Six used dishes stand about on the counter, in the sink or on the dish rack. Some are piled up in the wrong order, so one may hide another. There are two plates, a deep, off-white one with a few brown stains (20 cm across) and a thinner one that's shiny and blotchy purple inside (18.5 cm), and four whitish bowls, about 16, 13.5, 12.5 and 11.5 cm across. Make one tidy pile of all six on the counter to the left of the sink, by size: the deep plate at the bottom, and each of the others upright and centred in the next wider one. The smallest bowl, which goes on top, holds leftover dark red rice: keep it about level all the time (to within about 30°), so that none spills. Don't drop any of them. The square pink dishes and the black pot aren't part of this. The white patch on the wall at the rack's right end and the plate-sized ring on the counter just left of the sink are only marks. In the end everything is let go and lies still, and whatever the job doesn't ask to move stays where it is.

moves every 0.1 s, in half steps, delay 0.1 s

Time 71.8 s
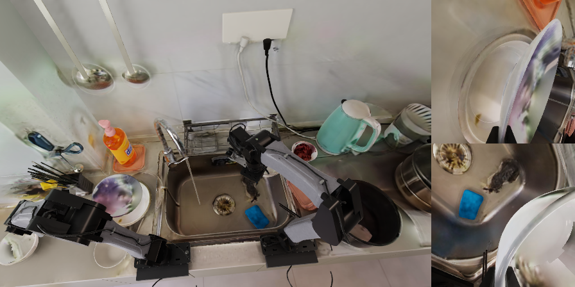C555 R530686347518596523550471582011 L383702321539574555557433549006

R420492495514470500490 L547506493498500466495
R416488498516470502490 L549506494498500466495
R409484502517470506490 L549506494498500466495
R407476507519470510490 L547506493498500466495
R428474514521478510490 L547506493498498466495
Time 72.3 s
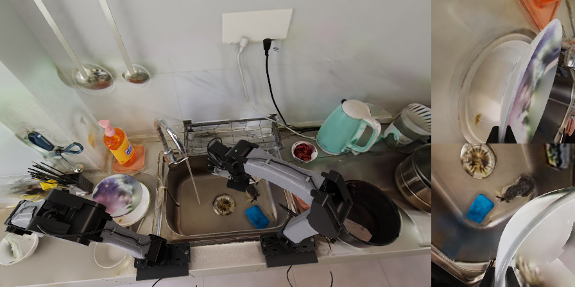C555 R516689341516596524529473592011 L383702321539574555557433548006

R434474514519480510490 L547506493498498466495
R438474513517480510490 L547506493498498466495
R436474513517478508490 L547506493498498466495
R450474514517484508490 L547506493498498466495
R452472515517486510490 L543502495498498468495
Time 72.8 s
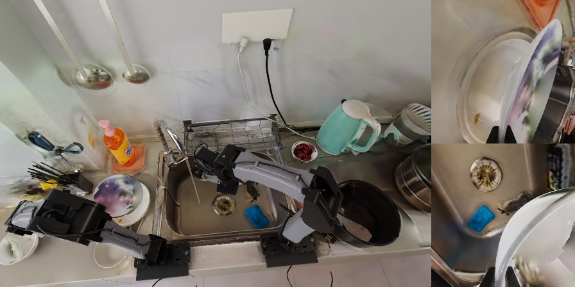C555 R506690339511596526518472594011 L384703321542573555555432548006

R456472515517486510490 L535496496499498476495
R454472515517486510490 L524490499500498484495
R456472515517486510490 L518488500501498488495
R458472517515488510490 L516488500501498488495
R458472517515488510490 L516488500501498488495
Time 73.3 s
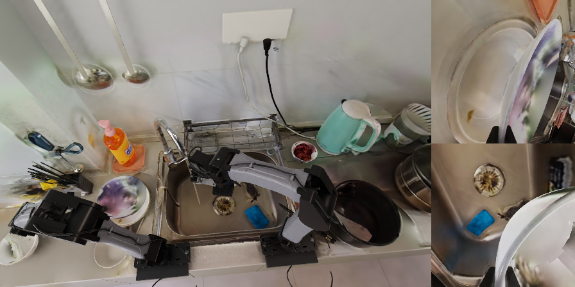C555 R502690338510596527511472595011 L387705320547570554550429549006

R456472517515488512490 L516488500501498488495
R460472513515490512490 L516488500501498488495
R464470514515492512490 L516488500501498488495
R470470517517494512490 L514488502501498490495
R472470517517494512490 L510492503501498492495
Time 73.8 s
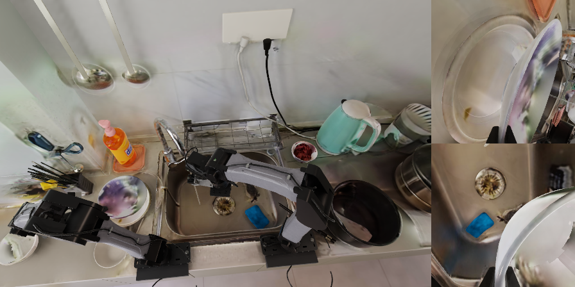C555 R499690337508596527508472596011 L388704320549569554548428550006

R474470517515496512490 L504494502
R474470517515496510490 L502496502
R476470517515496510490
R476470517515496510490
R476470517515496510490
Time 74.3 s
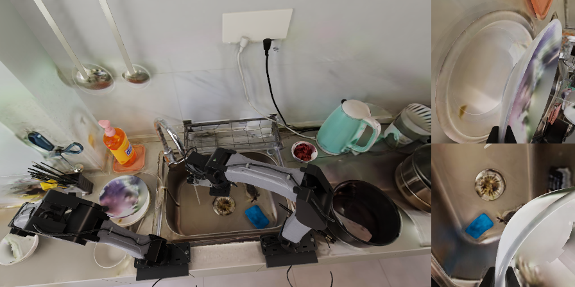C555 R499690338508596527508472596011 L389703320550568554546427550006

R476472517515496510490
R476470517515496510490
R476470517515496510490
R476472517515496510490
R476472517515496510490
R476472517515496510490
R476472517515496510490 L496514500
R476472517515496510490 L494530497502502500495
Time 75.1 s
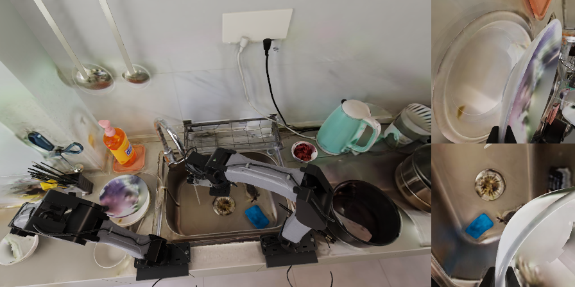C555 R499690338508596528507472596011 L389703320550567554546426549006

R480474516515496510490 L494540497
R486478515513498508490 L492544497502502500495
R495484511510500503490 L490544497
R499484510508500503490 L490542497503502506495
R499486510508500503490 L490542497503504506495
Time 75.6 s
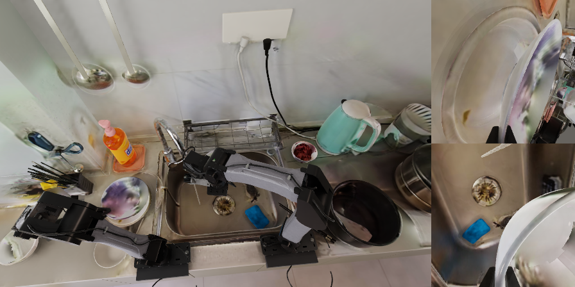C555 R496689339504595531507469595011 L389708319554565554542424550006

R501488508508500503490 L490542497503504506495
R477484503508488503490 L490544497501504506495
R454478499510476503490 L490542497501504508495
R428474494510464503490 L492532497501502508495
R414478492510458503490 L494524497501502508495
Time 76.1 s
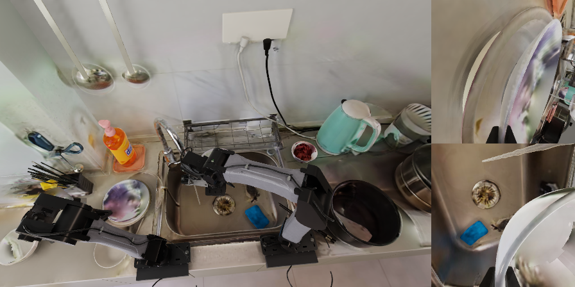C555 R492687338501595532500468595011 L388714319555564554541423549006

R412482494510454501490 L496510498501502508514
R412482494510454503490 L498502498501502506509
R410480496510452503490 L498502498501504506507
R406480495509452505490 L498504496499504506500
R402480495507452507490 L500504496497504506500
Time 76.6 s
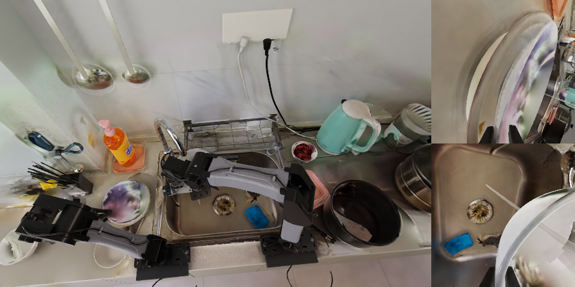C555 R475684335491594534473465590011 L388714319554563556541423548016

R400482494505452507490 L500504496497504506500
R408482495505454509490 L484486480497504506500
R414484496503458508490 L468466462497504506500
R424484493503462510490 L455452451497504506500
R424484495503464510490 L450456442491496507540
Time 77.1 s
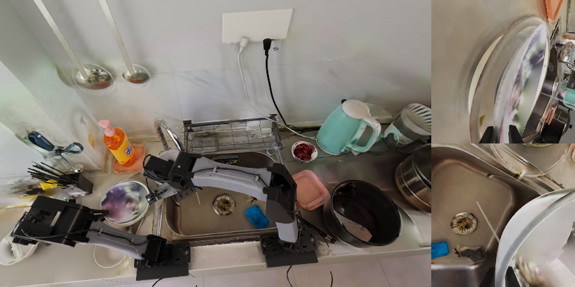C555 R460682334482593534450462578011 L384710317552563558541422548016

R422484493501464512490 L457464439486490502540
R418484493501464512490 L455472436480486502527
R408484491502458514490 L449476436476478501506
R398482490502452516490 L451480434470472497500
R391482489504448519490 L457482433467464490500
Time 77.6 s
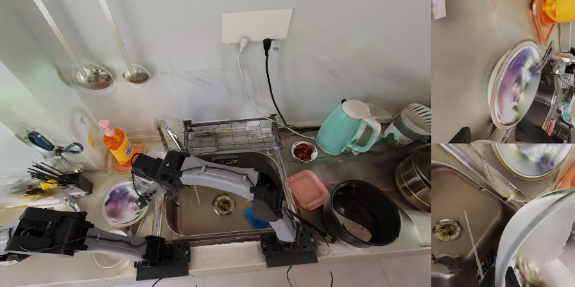C555 R448681334475592530434461564011 L371701308538566565539425554059

R384482491504446521490 L455484432465460488500
R383484488505444523490 L455486434465456488500
R381484486505442525490 L451488436465454488500
R383492484505440525490 L449492438465454490500
R383496482505438527490 L441492437464452494500
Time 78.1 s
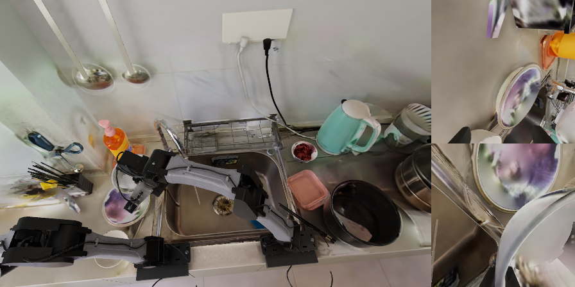C555 R431682335464590524420456541011 L360695299521572566517430570059

R398512480501442522490 L437498436462452496500
R410524479500446520490 L429500435462450500500
R438534479494458513490 L421504432459450503500
R460540481491470507490 L413506432459448507500
R478540483490480503490 L404508428456448511500
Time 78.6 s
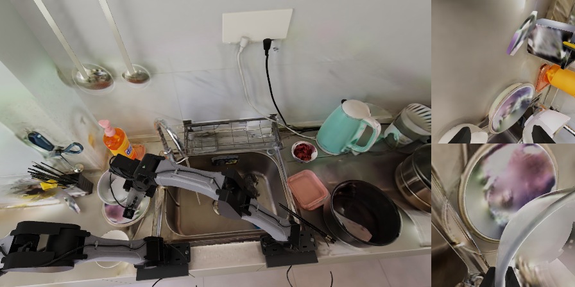C555 R420692333459590514411457516011 L352690292509577563488438578059

R488546482488488499490 L398510426456446513500
R488532484488492501490 L394512425456444515500
R488522484488494503490 L392516423456442513500
R487512486487494505490 L388522425456442515500
R487504486489494507490 L384526424456442515500
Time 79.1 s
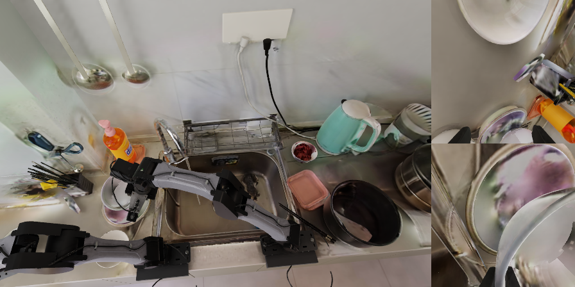C555 R420699332463592512408462512011 L342689285495585552461450578059

R485496488489496509490 L386534428458446517500
R485496488489496511490 L389536437459450519500
R485496488489496511490 L404530447463462520500
R485496486489496511490 L413530456467474522500
R484494486489496511490 L421530467471484523500
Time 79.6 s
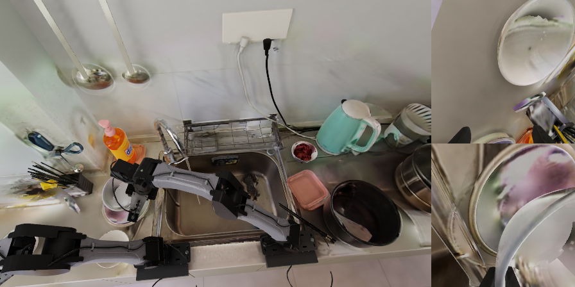C555 R421699332464593511408463512011 L333693278487591540439461569059

R484492486489496511490 L425532473473488523500
R483492488489496511490 L430532476473492523500
R483492488489496511490 L434536476475492521500
R483492488489496511490 L440536477476494519500
R482492486489496511490 L440538477476494519500
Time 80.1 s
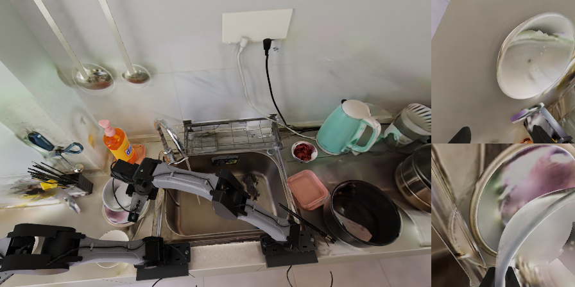C555 R421700332464593511408463512011 L329696278484591537437461567059

R483492488489496511490 L440536477476494519500
R483492488491496511490 L442534477476494519500
R483492490491496511490 L444528475476494519500
R483492490493496511490 L446524476476496519500
R483492490493496509490 L449520474476496519500
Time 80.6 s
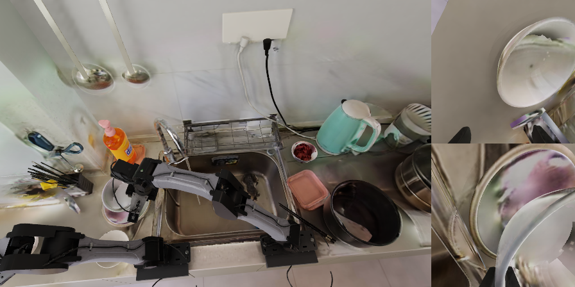C555 R421700331464593509408463512011 L328699279484592537436462567059

R483492490493496509490 L449520474476496519500
R485492492493498509490 L448520476476496519500
R485492492493498509490 L450520476476496519500
R485492492493498509490 L450518476478496520500
R485492492493498509490 L451518474478496520500
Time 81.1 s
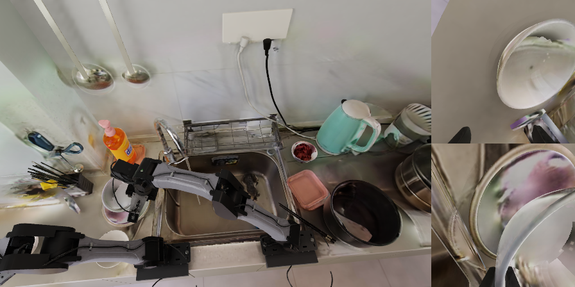C555 R421700331464593509408463512011 L328700279483592536436462567059

R485492492493498509490 L449514474478496520500
R485492492493498509490 L449514474478496520500
R487492494495498507490 L449514474478496520500
R490494497497498506490 L449514474478496520500
R494496499 L449514474478496520500
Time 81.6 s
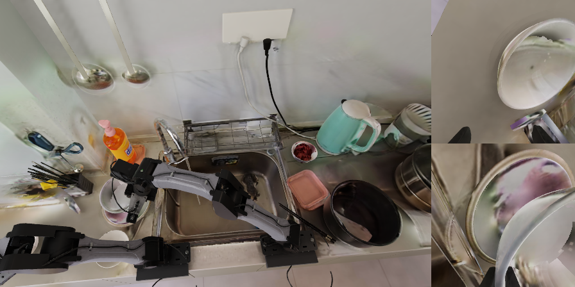C555 R419699330461592506409461511011 L328700279483592536436462567059

R494496501 L452514476478496518500
R494496501 L456510479482498518500
R496496502 L464506482486498516500
R496496502 L466502480488498515500
R496496502 L468500482488498515500
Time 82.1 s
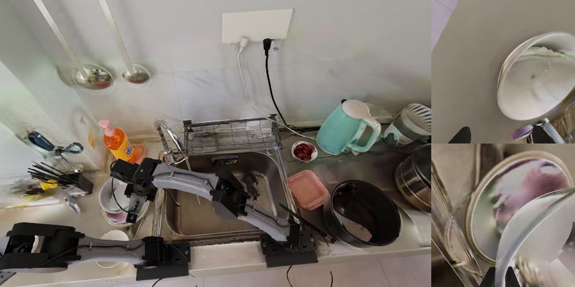C555 R419699330461592506409461511011 L326702278481593531437464569059

R496496502 L468498482488498515500
R496496502 L468498482490498515500
R496496502 L468498484490498515500
R496496502 L468498484490498515500
R496496502 L470498484490498515500
R496496502 L470498484490498515500
R496496502 L470498484490498513500
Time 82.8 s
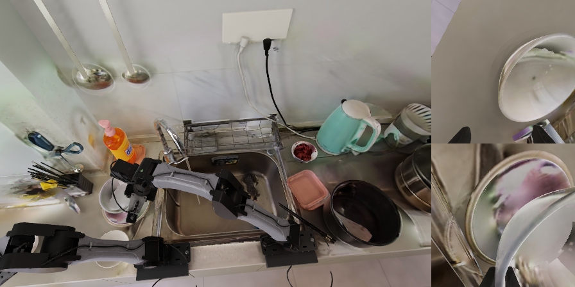C555 R419699329461592506409461511011 L325702277481593531436465569059

R496496502 L470496484490498515500
R498496502 L468494484490500515500
L468496484490500515500
L468494484490500515500
L468494484490500515500
R494510499498500496490 L471508487490500513500
R490520497499500490490 L473524491490498513500
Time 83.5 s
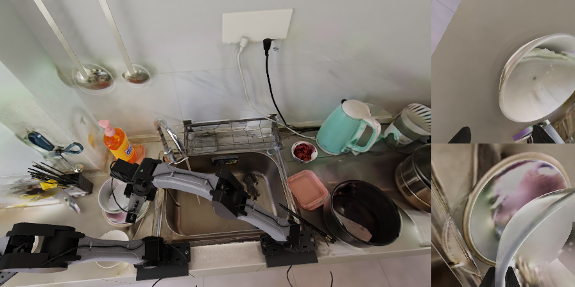C555 R418699329460591506409460511011 L326702278481593531436465568059

R489530495499500488490 L473534493490498513500
R501542490498500484490 L470536495490500513500
R519540490496500481490 L461516491490500517500
R521534488498500484490 L457514489490500517500
R517526490499500488490 L461516489490498515500
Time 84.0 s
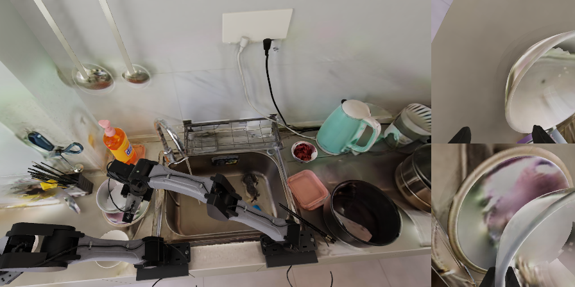C555 R415703331462592505409461512011 L326708279483594531436465569060

R513524491499500492490 L463520492490498515500
R513524491499500492490 L465516490490498515500
R511522491501500494490 L465514490490498515500
R505508495 L463514490490498515500
R505506495 L463518490490498515500
